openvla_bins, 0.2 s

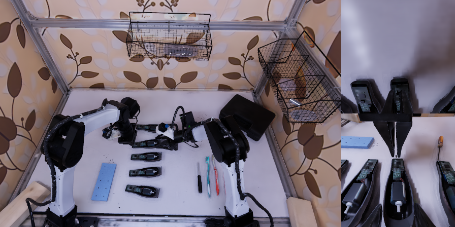R -59 137 965, -91 27 31, 0 -76 65, 41. L -182 138 955, 11 64 76, 5 -77 64, 5. Camera 862, 0 -64 -77

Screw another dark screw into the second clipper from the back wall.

128 128 128 128 128 128 98 128 130 130 128 128 128 0
